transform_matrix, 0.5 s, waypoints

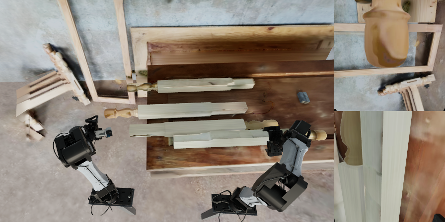R 286 -459 164, 49 2 -87, -86 -13 -49, 93. L 377 457 70, 94 -6 -34, -35 -3 -94, 94. Camera -140 39 999, 56 2 -83, 6 -100 2
right matrix: 0.127 -0.864 0.487 0.286 -0.991 -0.132 0.024 -0.459 0.043 -0.486 -0.873 0.164; gripper: 0.093
left matrix: -0.047 -0.346 0.937 0.377 -0.998 -0.033 -0.062 0.457 0.052 -0.938 -0.344 0.070; gripper: 0.094

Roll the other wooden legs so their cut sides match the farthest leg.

right matrix: 0.108 -0.994 0.008 0.355 -0.982 -0.108 -0.153 -0.505 0.153 0.008 -0.988 0.128; gripper: 0.090
